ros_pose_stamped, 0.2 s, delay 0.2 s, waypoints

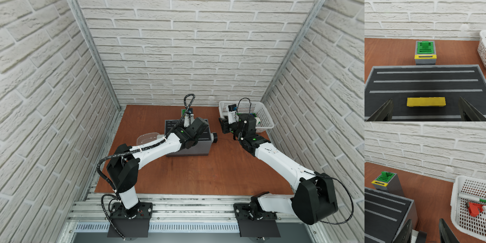R 400 -165 264, 89 31 -34, 33 -94 0, 36. L 374 31 237, 86 4 -50, 4 -100 -1, 83. Camera -140 71 865, 65 -1 -76, 0 -100 2
right_pose: {position: {x: 0.3998, y: -0.1652, z: 0.2644}, orientation: {x: -0.808, y: -0.138, z: -0.565, w: 0.095}}
right_gripper: {position: 0.0358}
left_pose: {position: {x: 0.3744, y: 0.0306, z: 0.2374}, orientation: {x: -0.866, y: -0.017, z: -0.500, w: 0.013}}
left_gripper: {position: 0.0827}

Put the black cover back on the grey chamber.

finished: true
